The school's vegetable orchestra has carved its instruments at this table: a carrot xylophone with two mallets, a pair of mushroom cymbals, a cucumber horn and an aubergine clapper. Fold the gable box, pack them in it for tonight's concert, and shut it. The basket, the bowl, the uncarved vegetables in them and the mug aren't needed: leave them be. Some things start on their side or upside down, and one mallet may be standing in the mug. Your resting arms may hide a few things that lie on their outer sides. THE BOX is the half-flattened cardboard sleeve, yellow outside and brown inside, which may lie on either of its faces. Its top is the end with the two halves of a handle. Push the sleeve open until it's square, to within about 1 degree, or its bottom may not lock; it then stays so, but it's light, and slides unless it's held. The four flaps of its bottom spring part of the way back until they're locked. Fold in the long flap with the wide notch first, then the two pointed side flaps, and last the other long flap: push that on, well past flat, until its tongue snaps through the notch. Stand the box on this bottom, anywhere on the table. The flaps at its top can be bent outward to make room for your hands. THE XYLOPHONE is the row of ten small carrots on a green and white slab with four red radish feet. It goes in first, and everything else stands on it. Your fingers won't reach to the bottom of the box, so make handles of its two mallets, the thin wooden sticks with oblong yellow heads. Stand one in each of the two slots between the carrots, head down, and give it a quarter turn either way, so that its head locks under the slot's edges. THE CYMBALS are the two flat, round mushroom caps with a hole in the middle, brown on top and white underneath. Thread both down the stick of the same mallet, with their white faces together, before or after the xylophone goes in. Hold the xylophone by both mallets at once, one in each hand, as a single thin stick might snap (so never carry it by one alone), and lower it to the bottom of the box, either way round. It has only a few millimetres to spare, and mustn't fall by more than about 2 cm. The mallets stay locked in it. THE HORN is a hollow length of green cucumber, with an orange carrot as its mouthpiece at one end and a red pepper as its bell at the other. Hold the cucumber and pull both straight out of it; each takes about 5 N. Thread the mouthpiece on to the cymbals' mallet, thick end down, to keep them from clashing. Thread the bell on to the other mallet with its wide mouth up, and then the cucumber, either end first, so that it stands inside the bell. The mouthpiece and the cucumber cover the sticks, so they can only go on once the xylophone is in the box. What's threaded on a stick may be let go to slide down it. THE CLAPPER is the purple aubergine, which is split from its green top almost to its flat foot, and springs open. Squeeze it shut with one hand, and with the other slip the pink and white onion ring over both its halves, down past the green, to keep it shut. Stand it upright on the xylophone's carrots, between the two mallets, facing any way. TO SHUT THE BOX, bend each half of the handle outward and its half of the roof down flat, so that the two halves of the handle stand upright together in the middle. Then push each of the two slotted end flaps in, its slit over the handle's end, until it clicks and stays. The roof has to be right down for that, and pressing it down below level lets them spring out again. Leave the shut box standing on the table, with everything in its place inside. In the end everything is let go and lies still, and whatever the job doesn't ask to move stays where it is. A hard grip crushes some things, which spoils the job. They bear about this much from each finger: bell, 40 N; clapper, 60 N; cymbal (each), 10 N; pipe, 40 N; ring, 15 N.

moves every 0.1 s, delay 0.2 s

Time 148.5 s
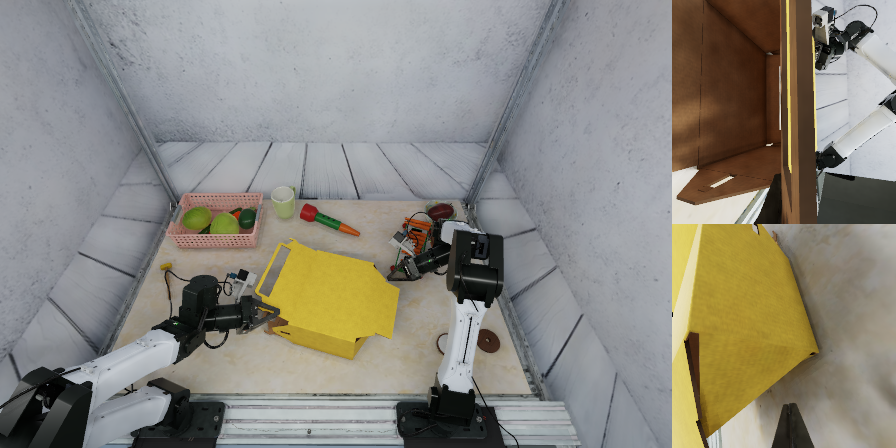C548 R539703376415552487536574556000 L466684339590535527539408490002

R475501485496493500500 L501501498
R477500486497492500500 L501501498
R479500486497492500500 L501501498
R481500489497494500500 L501501498
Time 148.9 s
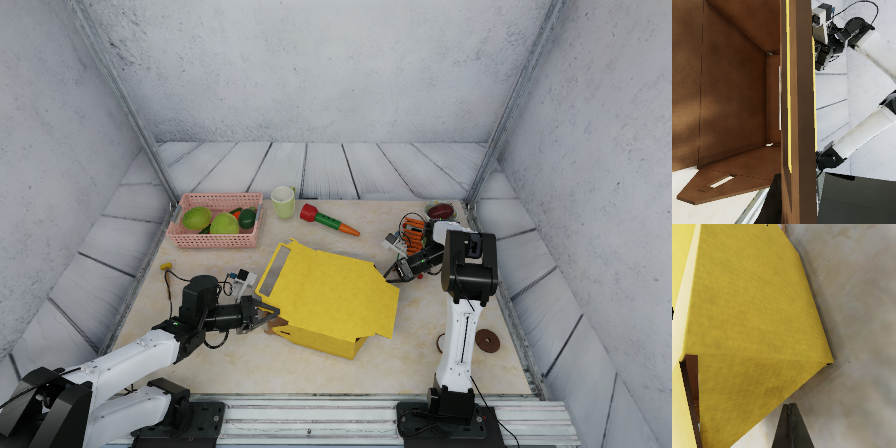C548 R533703373417552480533575558000 L466684339590535527539408490002

R481500491497495501500 L501501498
R480500494496496501500 L501501498
R477500496496497502500 L501501498
R482500496495498502500 L501501498
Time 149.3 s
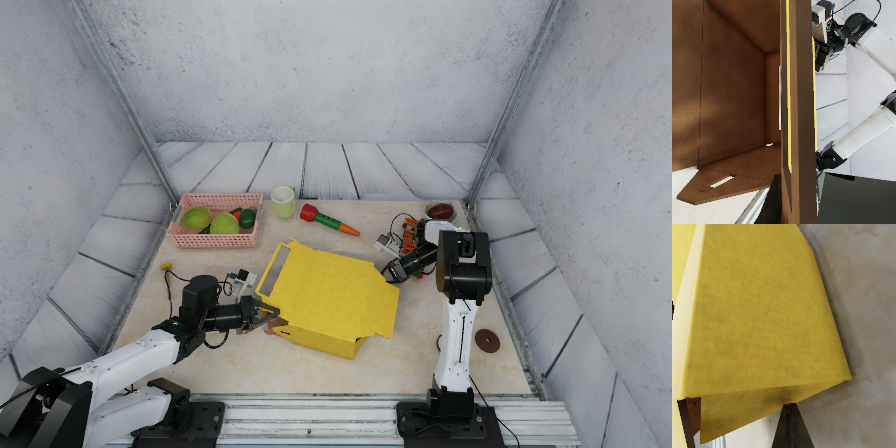C548 R529703372418552477530574560000 L466684339590535527539408490002

R487501496495500502500 L501501498
R503501496495502501500 L501501498
R516502495496503500500 L501501498
R528501500496508501500 L501501498
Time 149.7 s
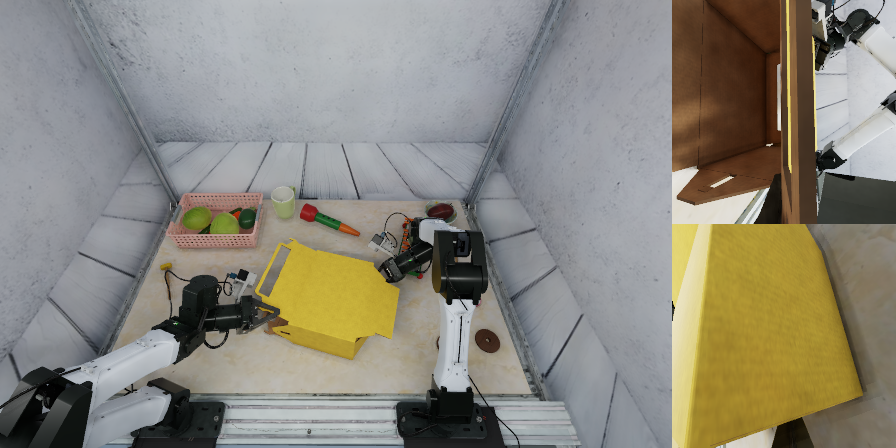C548 R526703372418552475529574560000 L466684340590535527539408490002

R538501504496511501500 L501501498
R535493503500510500500 L501501498
R526485500503507500500 L501501498
R510469493511500499500 L501501498
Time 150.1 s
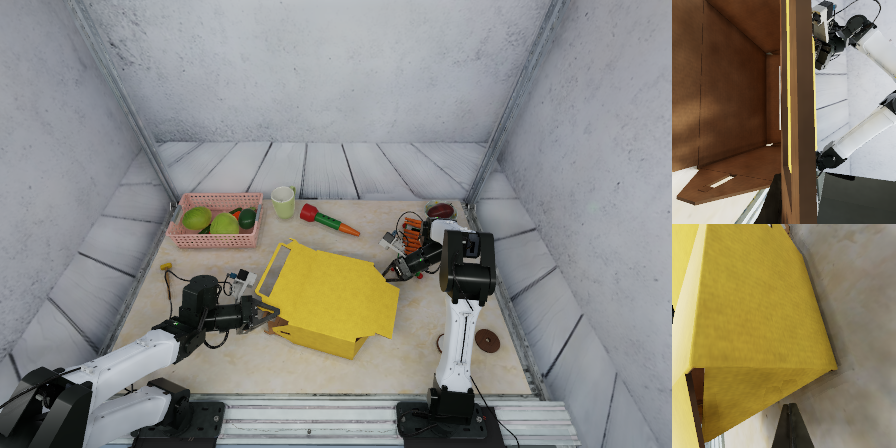C548 R537702375416552485535574557000 L466684340590535527539408490002

R499453487517496499500 L501501498
R494447481522493498500 L501501498
R493450478523493497500 L501501498
R492464470522492497500 L501501498
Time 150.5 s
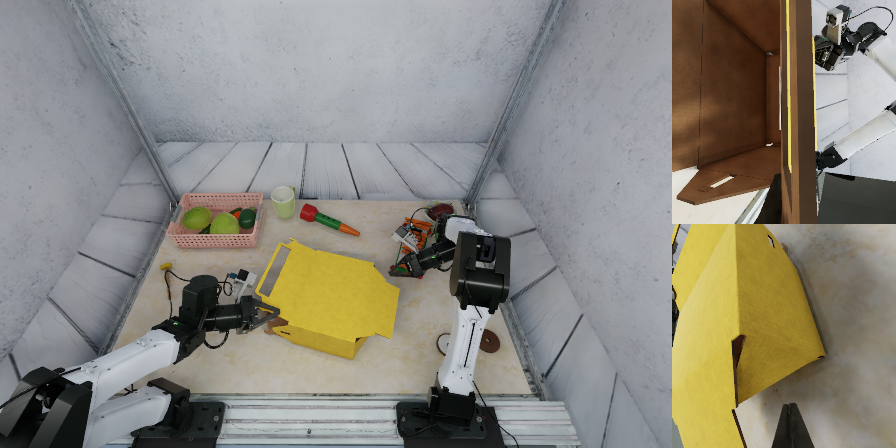C548 R540691375416555494536563568000 L466684340590535527539408490002

R491476466522492497500 L501501498
R490489461523492497500 L501501498
R490496459524492496500 L501501498
R492500473518494497500 L501501498
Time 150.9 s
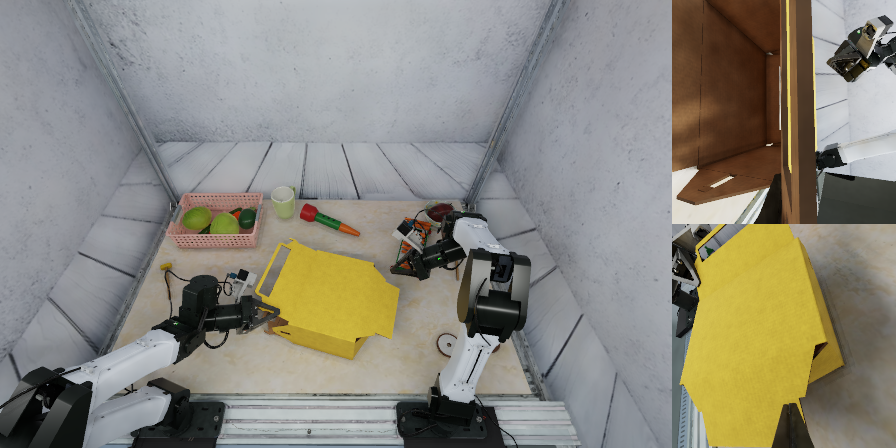C548 R537679365418557502533545583000 L466684339590535527539408490002

R493501475519494497500 L501501498
R492505472520494497500 L501501498
R493506472516495497500 L501501498
R492501471519494497500 L501501498
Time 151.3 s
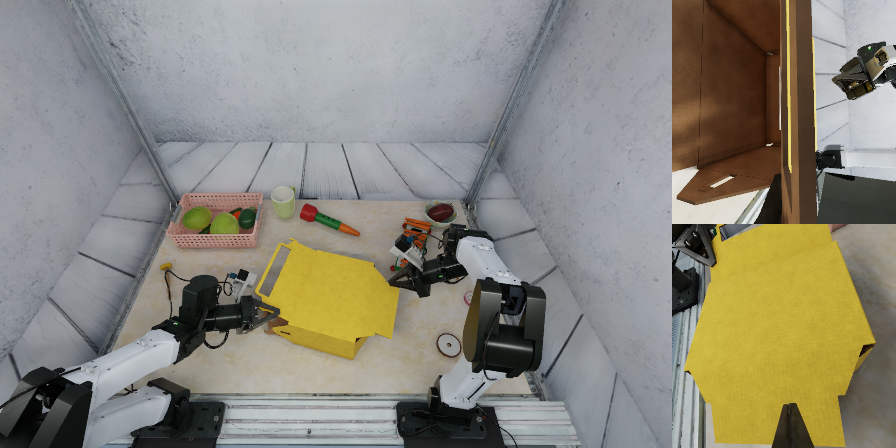C548 R535679354419558508529528592000 L466684339590535527539408490002

R493502474519495497500 L501501498
R493505472516495497500 L501501498
R494509479512496498500 L501501498
R496514486508497498500 L501501498
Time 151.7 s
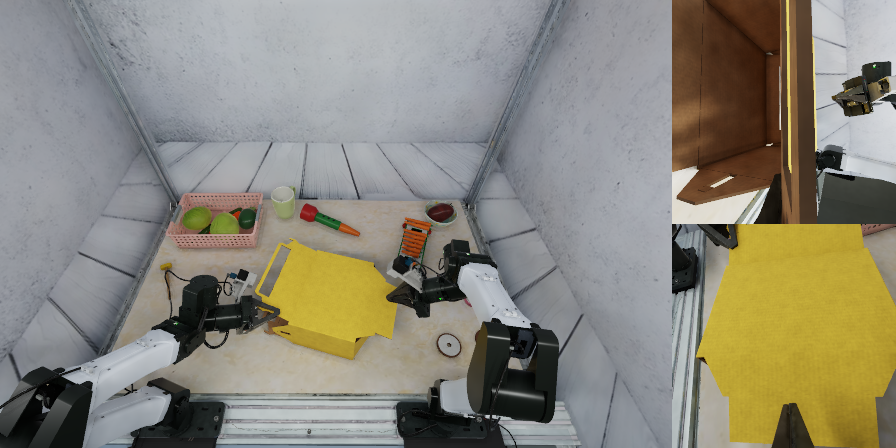C548 R532678344420558515525510596000 L466684339590535527539408490002

R497519489504498499500 L501501498
R497517491503499499500 L501501498
R497513493503499499500 L501501498
R497511493503499499500 L501501498
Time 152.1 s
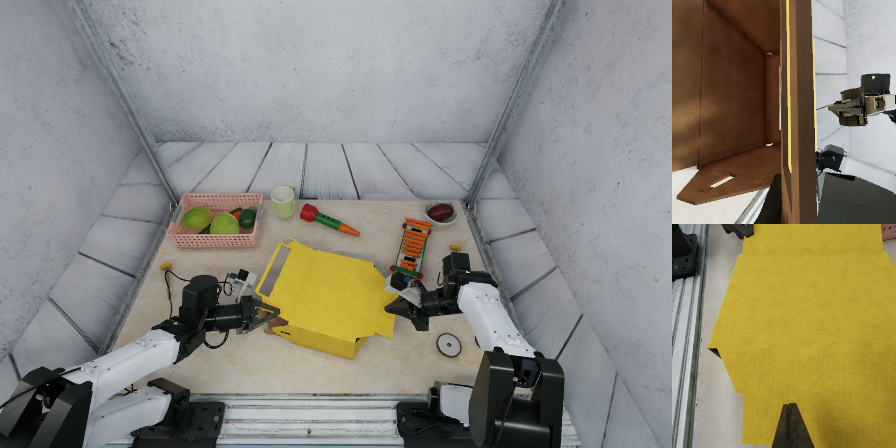C548 R531682340420558516523504597000 L466684339590535527539408490002

R498511493 L501501498
R498511493 L501501498
R498512493 L501501498
R498510494 L501501498
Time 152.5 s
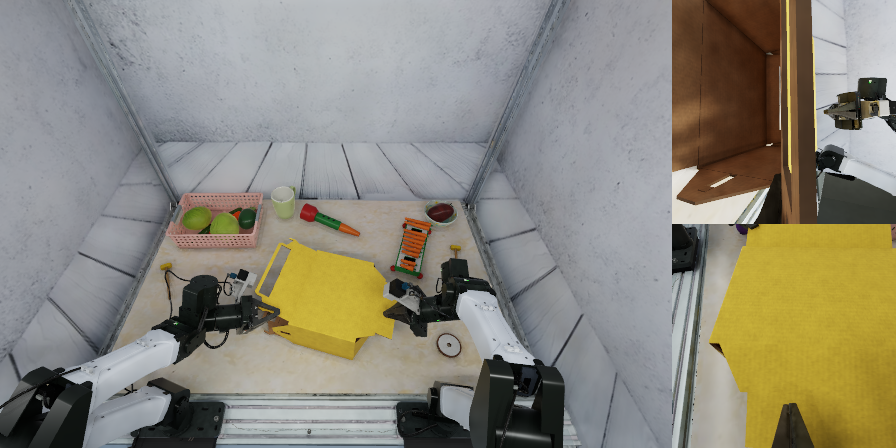C548 R531684338420558517522502597000 L466684339590535527539408490002

R499508496 L501501498
R499505497 L501501498
R499505497 L501501498
R499505497 L501501498
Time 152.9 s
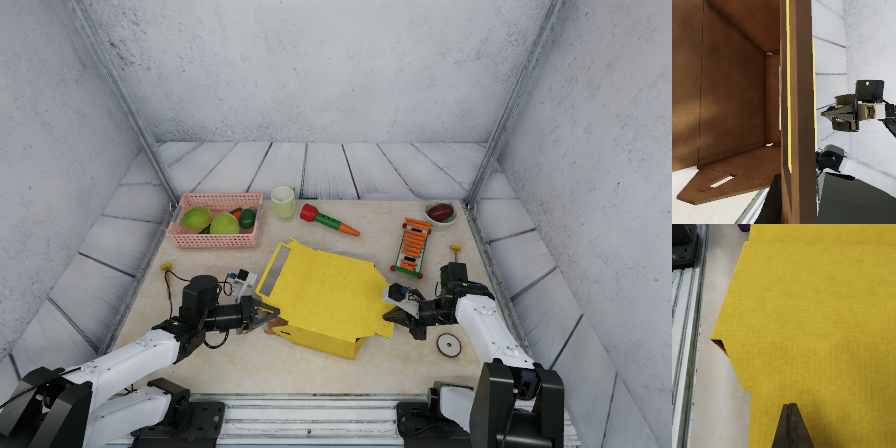C548 R531685338420557517522501598000 L466684339590535527539408490002

R499505497 L501501498
R500504498 L501501498
R500503499 L501501498
R501502499 L501501498
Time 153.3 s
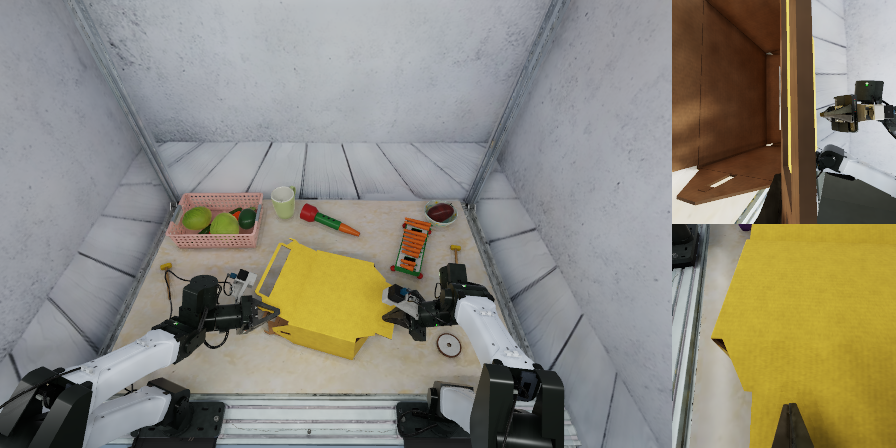C548 R530686337420557517522501598000 L466684339590535527539408490002

L501501498
L501501498
L501501498
L501501498
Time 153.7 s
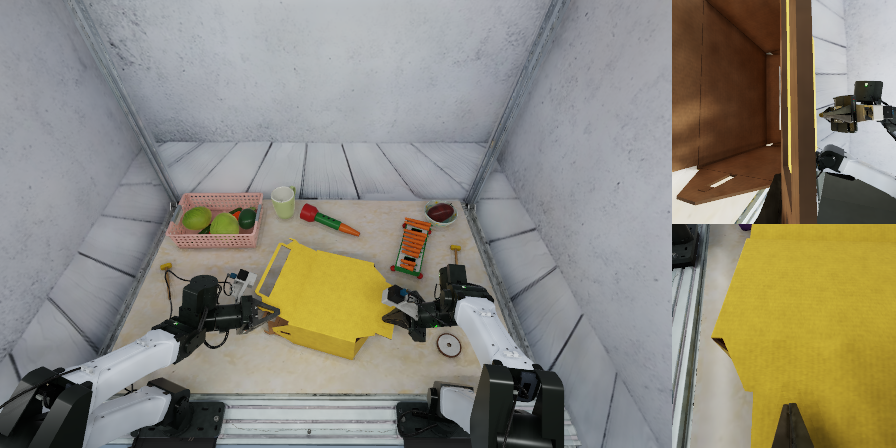C548 R530686337420558517522501598000 L466684339590535527539408490002

L501501498
R498509500 L501501498
R495517501 L501501498
R492520502501500501500 L501501498
R491517506 L501501498
R491515510503501502500 L501501498
R490515511503502503500 L501501498
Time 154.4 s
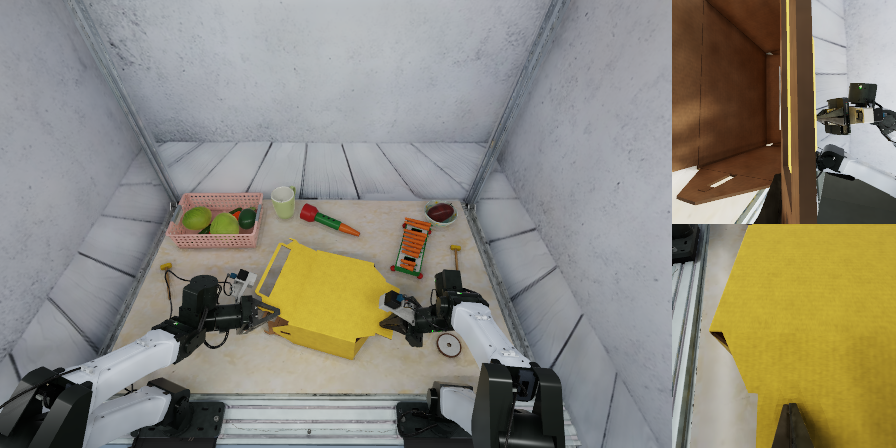C548 R528692335420558516522502598000 L466684339590535527539408490002

R487518511503502504500 L501501498
R485518511503503505500 L501501498
R483515513503503505500 L501501498
R480511515503503506500 L501501498
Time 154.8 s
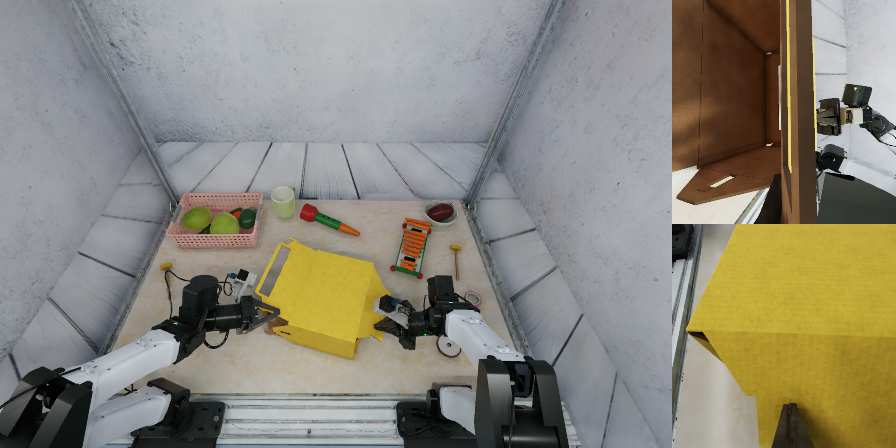C548 R525698336419555518523502597000 L466684339590535527539408490002

R478505517504504507500 L501501498
R477501518504504507500 L501501498
R477495519505504506500 L501501498
R478491519505503504500 L501501498
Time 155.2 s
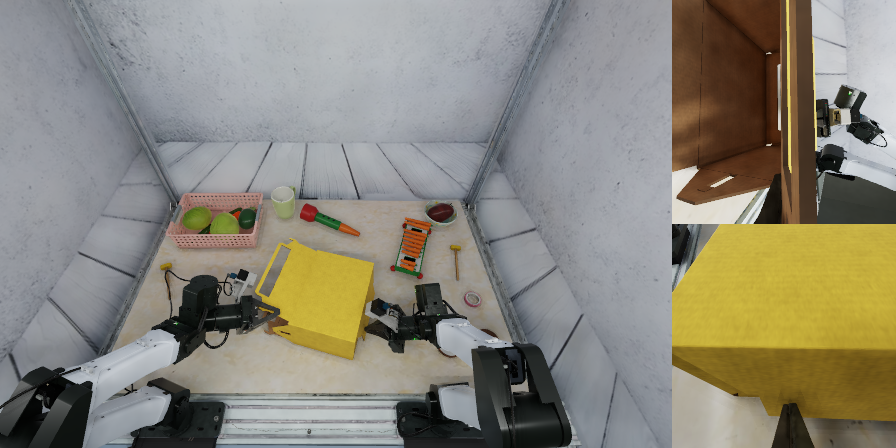C548 R519702337416552519524505597000 L466684339590535527539408490002

R485490517505503503500 L501501498
R490490515506502503500 L501501497
R507488510507501503500 L502501497
R522486505508500503500 L502501496
